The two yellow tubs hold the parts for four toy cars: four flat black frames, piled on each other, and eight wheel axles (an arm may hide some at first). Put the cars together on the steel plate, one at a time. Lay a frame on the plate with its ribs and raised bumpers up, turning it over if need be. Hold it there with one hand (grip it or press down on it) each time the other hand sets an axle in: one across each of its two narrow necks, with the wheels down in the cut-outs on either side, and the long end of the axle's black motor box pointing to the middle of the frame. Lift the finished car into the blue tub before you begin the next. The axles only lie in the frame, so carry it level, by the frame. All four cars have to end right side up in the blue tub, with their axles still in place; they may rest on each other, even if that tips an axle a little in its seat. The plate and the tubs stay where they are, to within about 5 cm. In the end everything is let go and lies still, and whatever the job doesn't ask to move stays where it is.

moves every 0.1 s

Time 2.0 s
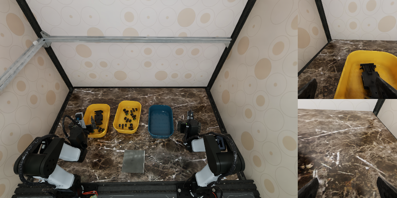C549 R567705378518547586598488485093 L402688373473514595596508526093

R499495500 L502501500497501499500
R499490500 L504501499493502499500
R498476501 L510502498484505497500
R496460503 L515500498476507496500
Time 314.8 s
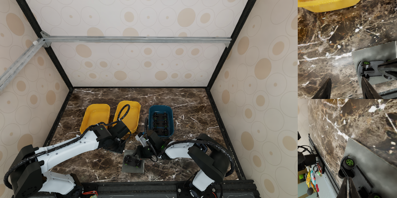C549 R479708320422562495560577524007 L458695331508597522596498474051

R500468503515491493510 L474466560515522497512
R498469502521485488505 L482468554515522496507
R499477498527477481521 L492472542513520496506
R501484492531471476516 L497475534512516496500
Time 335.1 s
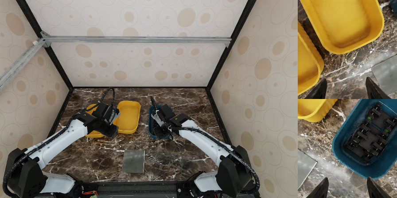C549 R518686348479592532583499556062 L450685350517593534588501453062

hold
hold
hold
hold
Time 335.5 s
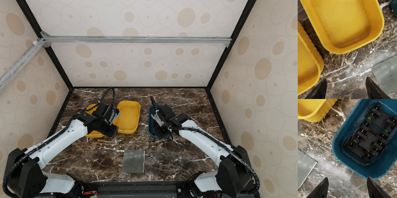C549 R518686348479592532583499556062 L450685350517593534588501453062

done
